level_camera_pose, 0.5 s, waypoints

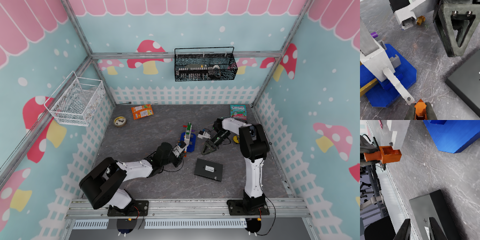R 144 810 400, -69 55 -48, 44 84 33, 23. L 25 792 391, 71 50 49, 57 0 -82, 11. Camera 876, 0 78 63, 100 0 0
R536703350431555452544584533023 L506698348571550549557500418011

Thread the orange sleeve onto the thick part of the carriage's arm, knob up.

R536703350432555452544584533023 L507698349571550549557500418000
